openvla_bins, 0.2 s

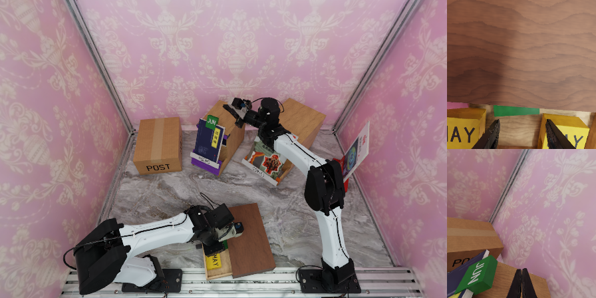R 10 -167 860, -86 -42 31, 46 -89 7, 0. L -24 353 797, 22 61 76, 29 71 -65, 50. Camera 885, 0 -63 -77

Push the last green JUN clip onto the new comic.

128 128 128 128 128 128 0 130 126 127 129 130 127 28
